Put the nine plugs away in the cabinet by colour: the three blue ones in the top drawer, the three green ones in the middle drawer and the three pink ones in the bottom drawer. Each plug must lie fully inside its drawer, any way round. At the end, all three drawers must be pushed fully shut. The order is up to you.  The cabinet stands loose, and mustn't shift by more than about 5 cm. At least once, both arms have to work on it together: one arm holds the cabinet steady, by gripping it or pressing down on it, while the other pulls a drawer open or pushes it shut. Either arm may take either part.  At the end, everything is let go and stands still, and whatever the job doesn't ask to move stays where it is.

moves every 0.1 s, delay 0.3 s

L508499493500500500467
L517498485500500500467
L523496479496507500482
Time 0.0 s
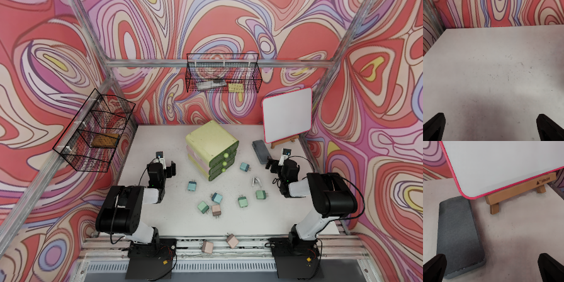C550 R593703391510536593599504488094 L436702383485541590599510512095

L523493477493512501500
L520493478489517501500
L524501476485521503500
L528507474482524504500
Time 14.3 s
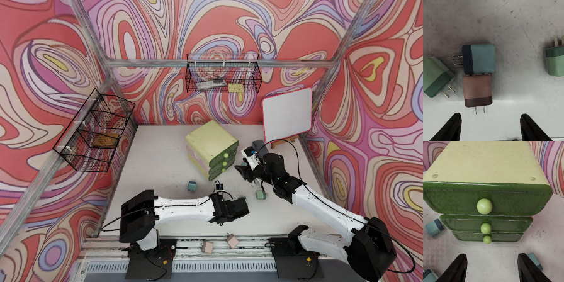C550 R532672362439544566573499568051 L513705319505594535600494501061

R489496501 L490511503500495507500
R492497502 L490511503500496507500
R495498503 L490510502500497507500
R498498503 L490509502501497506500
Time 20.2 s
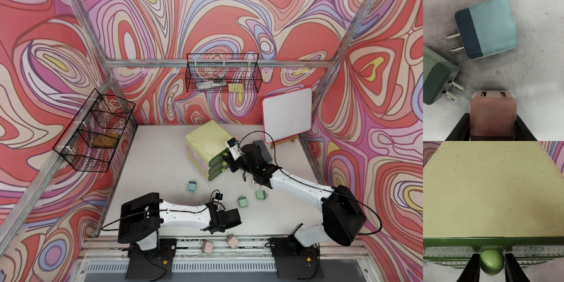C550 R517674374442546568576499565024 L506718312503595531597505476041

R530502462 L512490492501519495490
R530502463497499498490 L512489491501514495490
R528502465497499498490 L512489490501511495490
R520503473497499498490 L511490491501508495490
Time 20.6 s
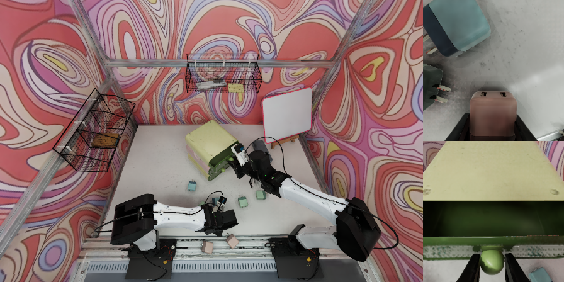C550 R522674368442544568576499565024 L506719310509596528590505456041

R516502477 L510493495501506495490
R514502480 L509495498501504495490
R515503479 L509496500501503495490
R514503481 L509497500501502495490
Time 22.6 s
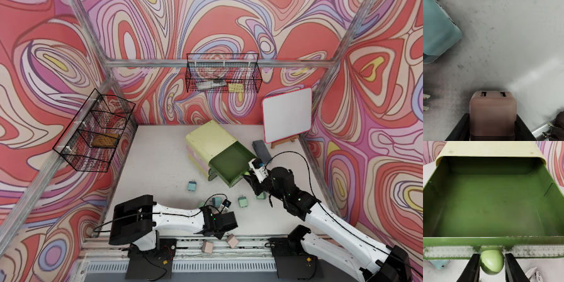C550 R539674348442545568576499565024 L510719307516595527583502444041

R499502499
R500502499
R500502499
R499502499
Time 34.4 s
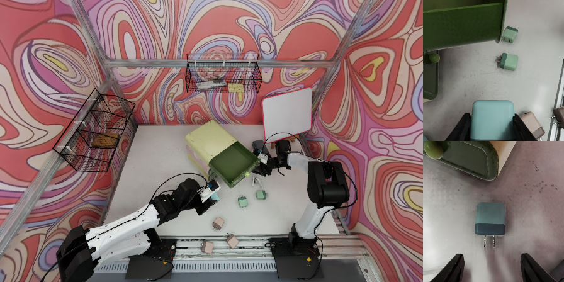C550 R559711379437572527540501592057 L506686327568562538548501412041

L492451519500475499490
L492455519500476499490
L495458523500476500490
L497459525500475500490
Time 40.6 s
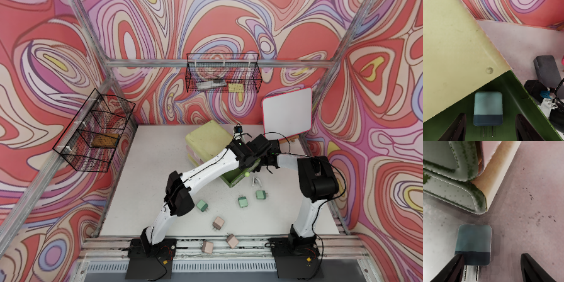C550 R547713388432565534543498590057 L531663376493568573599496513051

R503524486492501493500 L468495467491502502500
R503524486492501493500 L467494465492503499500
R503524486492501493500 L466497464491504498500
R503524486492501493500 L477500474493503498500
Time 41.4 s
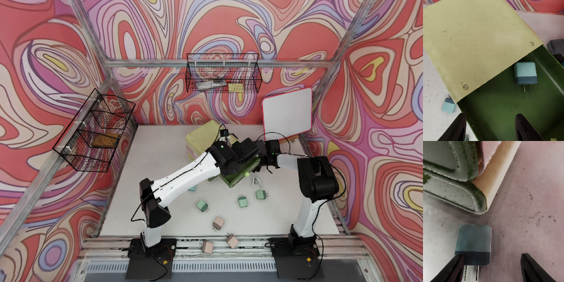C550 R547713388432565534543498590058 L514655360492574567599501510051

R503524486492501493500 L478507479493504497500
R503524486492501493500 L477513480493504498500
R503524486492501493500 L469521477491505500500
R503524486492501493500 L477516484493503499500
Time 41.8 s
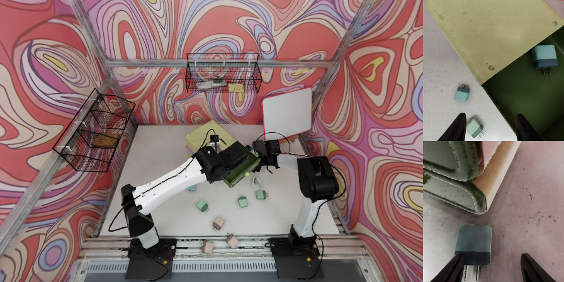C550 R547713388432565534543498590058 L504656352494578563600501508051

R503524486492501493500 L479518489494503498500
R503524486492501493500 L480525491493504498500
R503524486492501493500 L476532491492504499500
R503524486492501493500 L479535495492505498500
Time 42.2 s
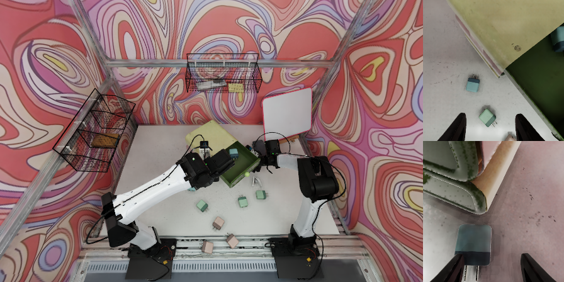C550 R547713388432565534543498590058 L495659346496581559600502505051

R503524486492501493500 L485537500493506497500
R503524486492501493500 L488541503493506497500
R503524486492501493500 L493543507493506497500
R503524486492501493500 L497543511494507496500
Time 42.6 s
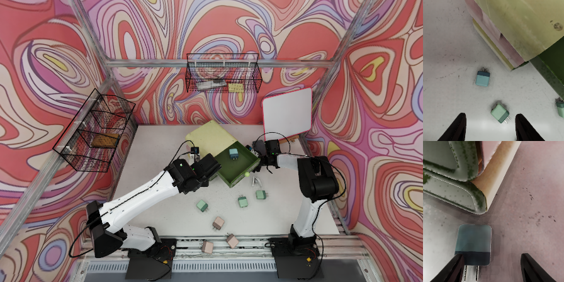C550 R547713388432565534543498590058 L485668343496584554600503503051

R503524486492501493500 L499543513495507496500
R503524486492501493500 L503532511496506496500
R503524486492501493500 L504531511497507495500
R503524486492501493500 L504534512497507495500
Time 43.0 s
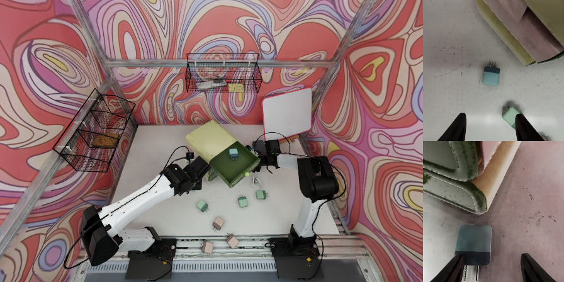C550 R547713388432565534543498590058 L478682345495588548600505500051

R503524486492501493500 L499545512495506497500
R503524486492501493500 L502535510495505497500
R502517490494501495500 L505533510496505497500
R501512492495501496500 L507530509497505497500
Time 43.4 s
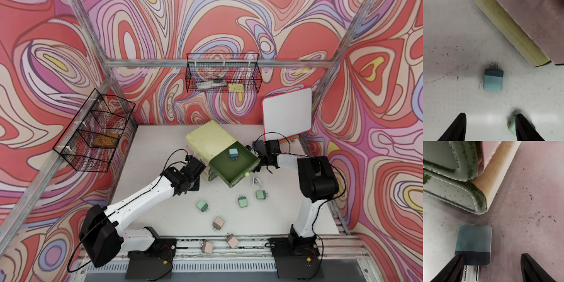C550 R547713388432565534543498590058 L476692348498589545600504497051

R501507494497500497500 L505532507496505497500
R501505496498500498500 L504530505496504497500
R500502498 L504525505496504497500
R500500499499500499500 L504522504497503497500
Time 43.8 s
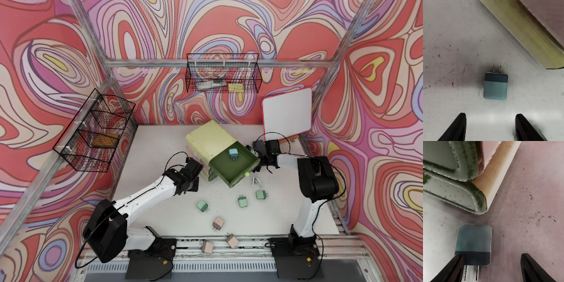C550 R547713388432565534543498590058 L475701350499591542600504493051

R500498500 L504520503497503498500
R499497500500500500500 L503519501497502498500
R502497499499501500500 L503515500497502498500
R504496497497503501500 L502513499497501498500
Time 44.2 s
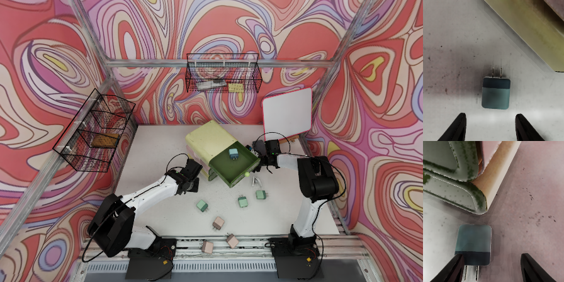C550 R547713388432565534543498590058 L475706352500591541600503491051

R506496495496504501500 L502511499497501498500
R504496495496503501500 L501511498496501498500
R503496496497502500500 L501511497496501498500
R503495499 L501511497496500498500
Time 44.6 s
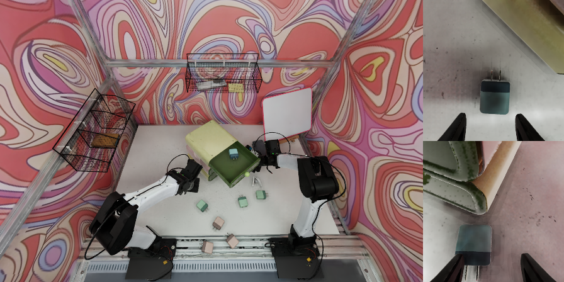C550 R547713388432565534543498590058 L476708352501591541599503490051

R502494500 L501510497497500499500
R502494501 L501506498
R502493502 L501502500
R502493502
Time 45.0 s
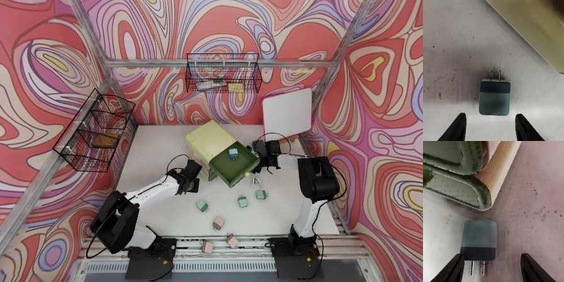C550 R547714386432566532544502590058 L476709352502592539599502489051

R502495502
R501497502
R500499502
hold
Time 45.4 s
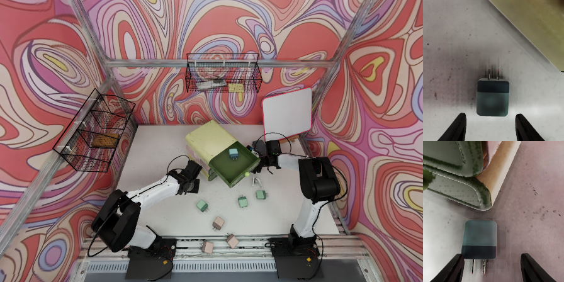C550 R547712386433566532545502589058 L476710352503592538599501489051

hold
R500499502
R500499502
R500499502
R500499502
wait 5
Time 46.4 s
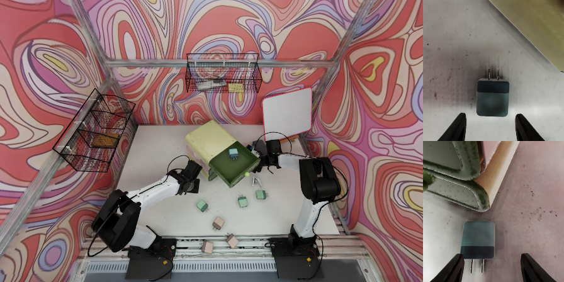C550 R548712387433566533545502589058 L476710352503593538599501489051

R500501500500500500533 L499500499500500500513
R500501500500500500533 L499500500500500500513
R500500500500500500517 L499500500500500500507
L500500499
hold
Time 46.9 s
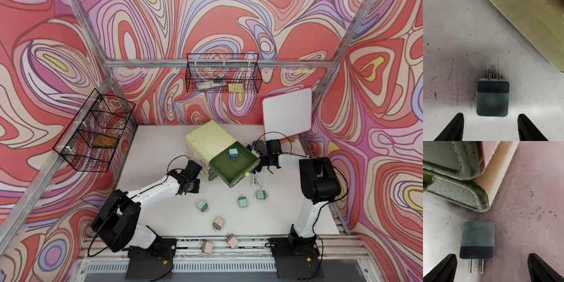C550 R548712387433566533546502589073 L476711352503593538599501489056

hold
R499509501 L501505504500502500500
R498517501500501500500 L503509508500503500500
R497521501 L503511511500503500500
R495523499 L504513509500504499500
R493523495 L505511507501504499500
R491519494 L506510505501503498500
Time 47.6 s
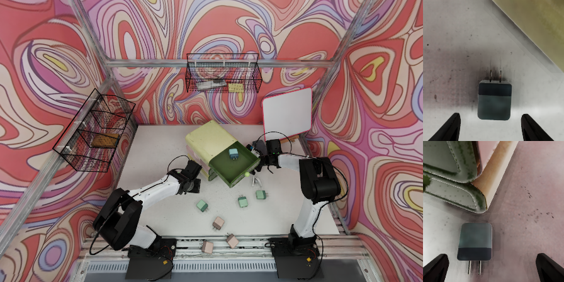C550 R548712388433565535546500589090 L476712353502593537599502489063

R491517493 L506509504501503498500
R492518493 L506509504501502498500
R493519493497501500500 L505509504501502498500
R493520493497500500500 L505509504
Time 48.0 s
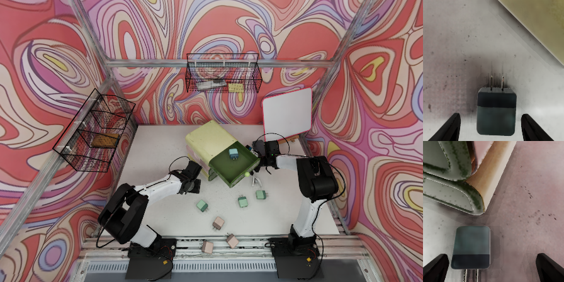C550 R546714389433565536547499588090 L476716354502593537599503488063

R494519493497500500500 L505506503
R496517493497500500500 L504503503501502498500
R498516493496500500500 L504501503501502498500
R499515493496500499500 L504500502
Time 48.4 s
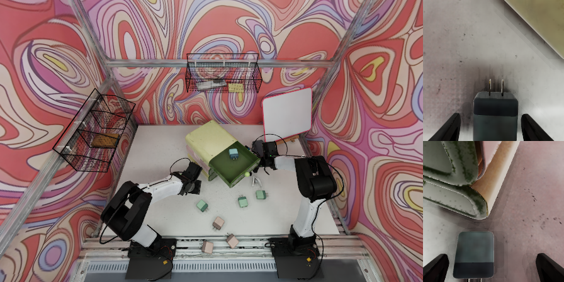C550 R544715389433565536547499588090 L476719354502593537599503488063

R499515493496500499500 L504500502
R499515493496500499500 L504500501
R499514493497500500500 L503500501
R499509495 L502500501
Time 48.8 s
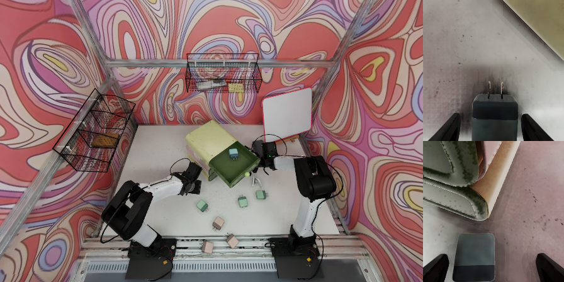C550 R544715389433565536547499588090 L476720355503593538599502488063

R499503498
R499499501
hold
hold
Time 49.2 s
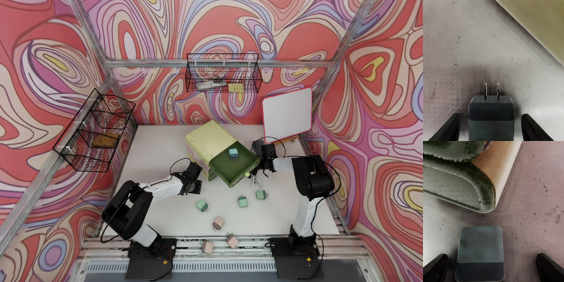C550 R543719386433566534547502588090 L477720355504593538599501487063

hold
hold
hold
hold
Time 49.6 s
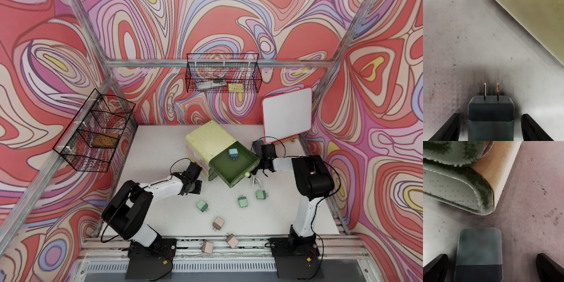C550 R543719387433566535547501588090 L477720355504593538599501486063

hold
R500500500500500500460
R500499500500500500460
R500499500500500500460
R500499500500500500478
R500500500500500500487
R500500500500500500488
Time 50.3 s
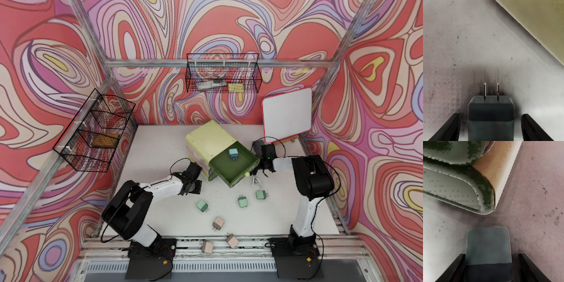C550 R543719387433566535547501588047 L477720355504593538599501486063

R500499500500500500489
R500499500500500500489
R507495508501500502490
R514490516502501504490
R523473525504501508490
R530457532507502511490
R526438526509501513490
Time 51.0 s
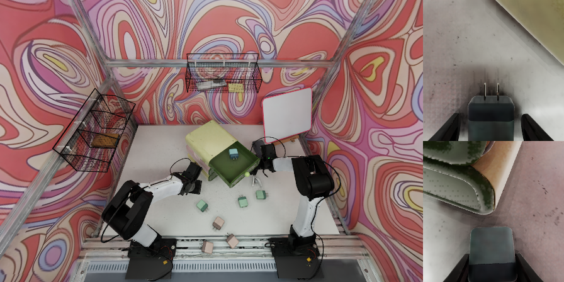C550 R543719387433566535547501588041 L477720355504593538599501486063

R519426516509500513490
R510415503509499513490
R502428500508498510490
R501426496507499509490
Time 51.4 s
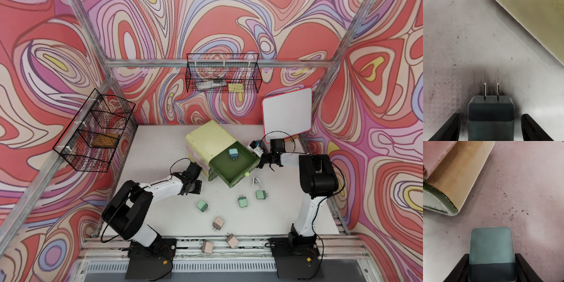C550 R554711396430559541553503585041 L477720355504593538599501486063

R500428490504501508490
R500420485503502507490
R496411479504503505490
R496431484504502503490
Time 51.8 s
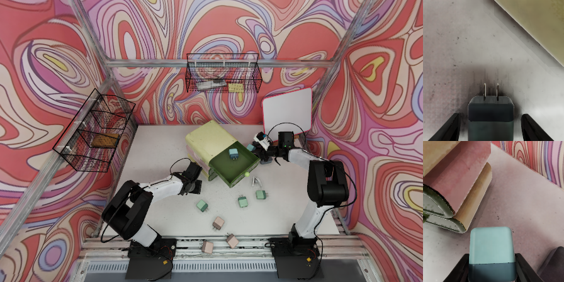C550 R555692396426550545553502585041 L477720355504593538599501486063

R493438478501502502490
R484451468497503499490
R476450457495504496490
R473454455496504494490
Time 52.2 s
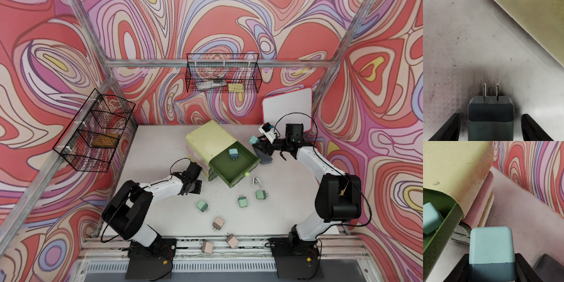C550 R554670391425545549555500584041 L477720355504593538599501486063

R476463459497505494490
R481478465496507493490
R490490476495507494490
R488494478496507493490
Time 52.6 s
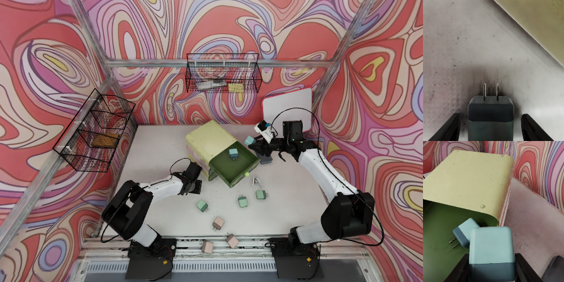C550 R545657379426549546554502584041 L477720355504593538599501486063

R485494477496507493490
R478492471497507492490
R485488478499506494490
R486491484500508494490
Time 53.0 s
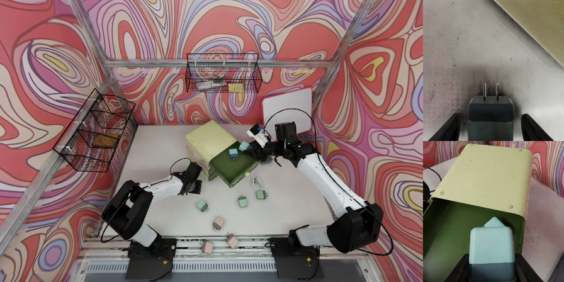C550 R539657370430556545556504583041 L477720355504593538599501486063

R483495489499508494490
R475499487499508493490
R472506496500507496490
R474514509501507498490
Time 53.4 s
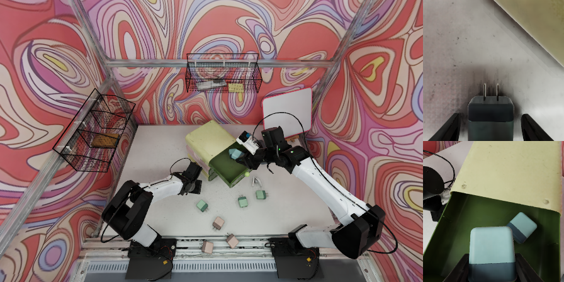C550 R529660360437566541558505582041 L477720355504593538599501486063

R477518518503507500490
R484510517504506501490
R486507517505504502490
R487501518506503504490
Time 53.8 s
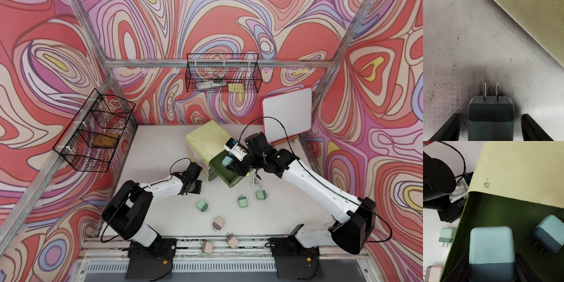C550 R519665356442572538559504581041 L477720355504593538599501486063

R486503519506503504490
R487505516505502503490
R488502514505502502490
R490498513505502503490
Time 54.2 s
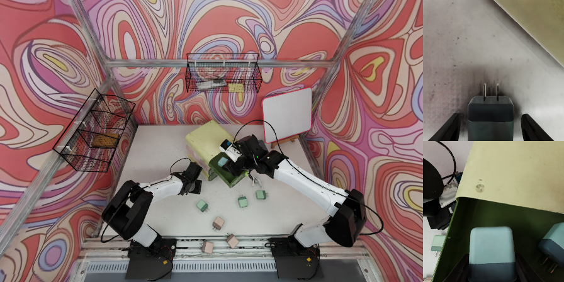C550 R516671358444573540561504579041 L477720355504593538599501486063

R492497513505502503490
R493497512505501503490
R493498511505501502490
R493499511504501502490
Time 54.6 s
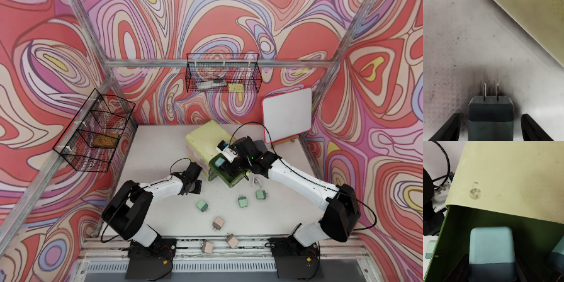C550 R512675361444572540562504579041 L477720355504593538599501486063

R494498510504501502490
R495495508504501502490
R497493507504501502490
R497492506504501502490
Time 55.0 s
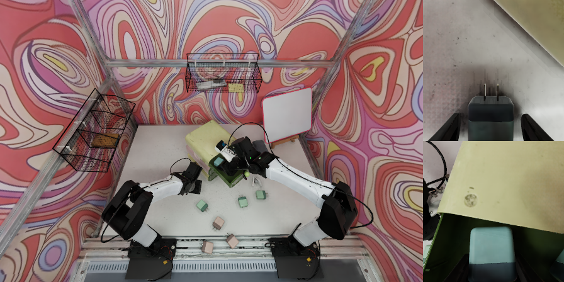C550 R511677362444572541562504579041 L477720355504593538599501486063

R497492506504501502490
R498492506504501502490
R498493505503501501490
R499495504
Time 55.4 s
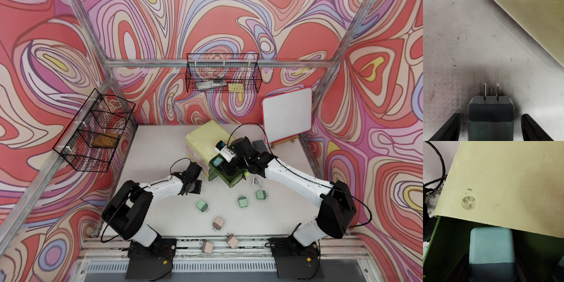C550 R510677363444572541562503579041 L477720355504593538599501486063

R499496502
R499496502
R499496501
R499497501
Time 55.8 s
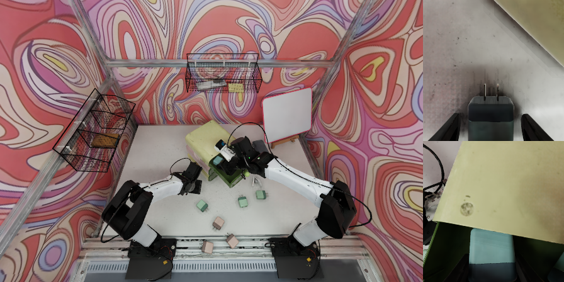C550 R510676364443570543562502578041 L477720355504593538599501486063

R499497501
R499497501
R499497501
R499498500
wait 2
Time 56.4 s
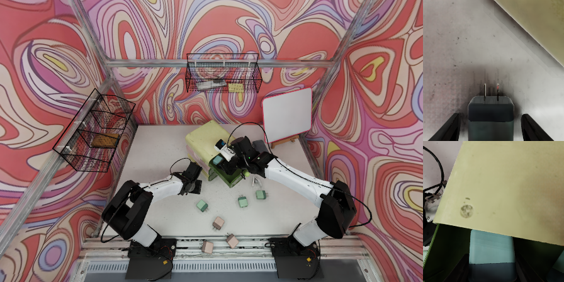C550 R510676364443570544562502578041 L477720355504593538599501486063

hold
hold
R501501500500500500514 L500500500500500500465
R501501500500500500510 L500500500500500500465
R501501500500500500507 L500500500500500500481
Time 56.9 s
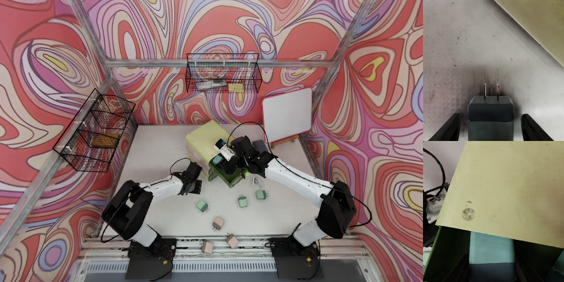C550 R510675365443570544562502578041 L477720355504593538599501486063

L500500500500500500488
L500500500500500500488
L500500500500500500488
L499490495501499499490
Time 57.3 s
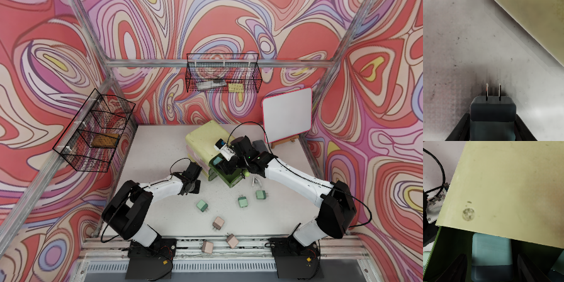C550 R510675365443569544562502578051 L477720355504593538599501486041

L498481490503497498490
L498467484505494497490
L499458481507493496490
R501502499 L499457478506492496490
L498459478505491497490
L499458480504490497490
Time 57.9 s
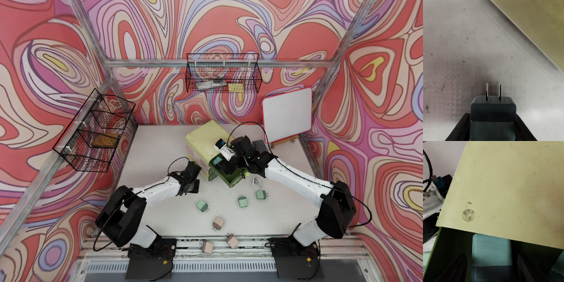C550 R510675365443569544562502578051 L476713354505591541599499490041

R501502499 L500456482505490497490
R501502499 L499467486503491498490
L498467486503491498490
L499466486502491499490
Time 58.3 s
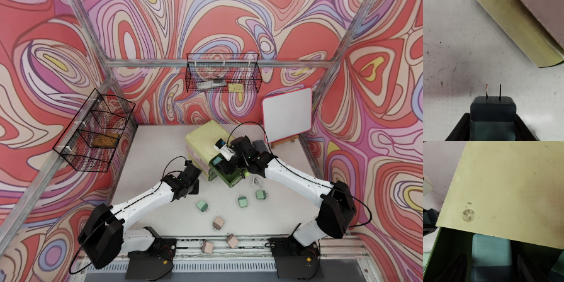C550 R510675365443569544562502578051 L478700348506588547600495496041

L502458485503491498490
L501465488503492498490
R503494497 L500466489502491498490
R507489494 L500466488501491499490
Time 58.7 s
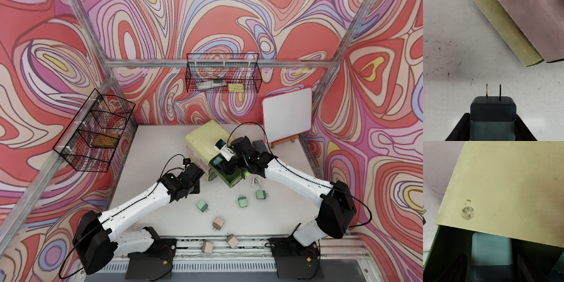C550 R510676364443570544562502578051 L479689345504587550600493503041

R510485492 L505459488501491498490
R510485491 L504470491501492499490
R519474484 L511469495498490499490
R528464477 L519464498497489499490
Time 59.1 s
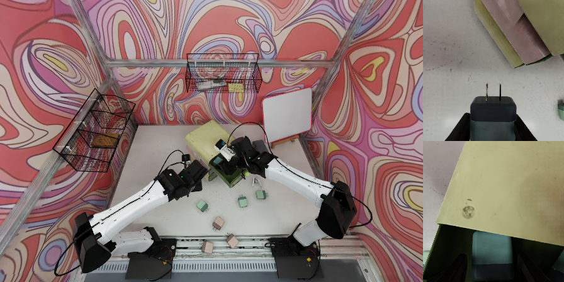C550 R510675364443570544562502578051 L482676342505585553599489509041

R533460474503499503500 L530464505496489497490
R532459474506499507500 L530472507496489496490
R529466476508498510500 L525483508495489498490
R519485482505497506500 L516493503495492500490
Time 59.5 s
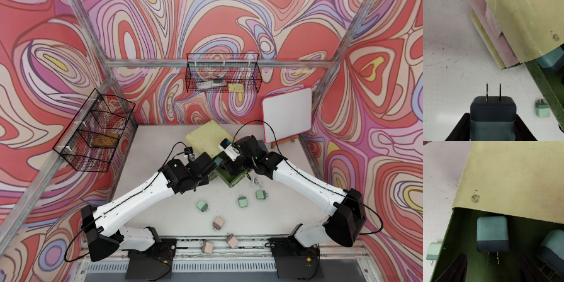C550 R516668360443569545563502578051 L489663343504585553597484517041

R517491484504497505500 L520496505495493498490
R518491484505497505500 L523498508494493497490
R525488481506497506500 L533496514493493495490
R519486485506497505500 L527501510493495496490
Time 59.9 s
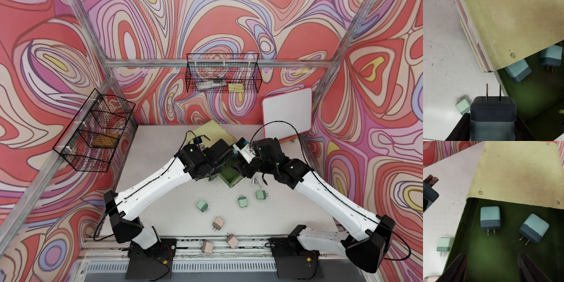C550 R525657353437560550563501577051 L499656348503586551594481527041

R518494486505496504500 L526507508492494496490
R518507485502496502500 L526509509491493495490
R523517483501496500500 L533509514491492493490
R515509486501496501500 L524510509492494495490
